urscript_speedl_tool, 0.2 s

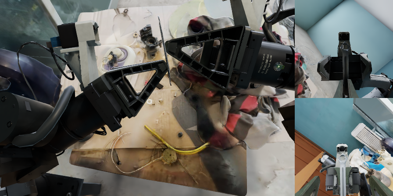R 18 232 173, -98 -14 17, -1 79 61, 80. L -4 246 150, 87 -27 41, 5 -79 -61, 9. Camera 559, -7 92 40, 100 8 0

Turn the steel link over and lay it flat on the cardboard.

speedl(in_tool([0.000, 0.000, 0.000, 0.00, 0.00, 0.00]), a=5) # right
rq_move(32) # right
speedl(in_tool([-0.021, -0.015, 0.012, 0.00, -0.01, -0.01]), a=5) # left
rq_move(249) # left
